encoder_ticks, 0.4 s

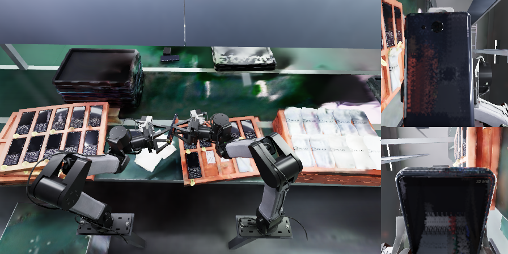R joints 30 106 49 54 -52 88, 323 38 199, 14 99 -2, -2 -2 -100, 55. L joints -19 87 27 61 53 -91, 296 73 203, 32 -95 -1, 1 -1 100, 88. Camera -149 -22 903, 57 1 -82, 2 -100 0
2394,3250,2610,2662,1460,3051,55,1837,3043,2355,2744,2648,1012,88

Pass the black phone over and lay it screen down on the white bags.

2394,3250,2610,2662,1460,3051,38,1818,3060,2357,2760,2613,1012,79
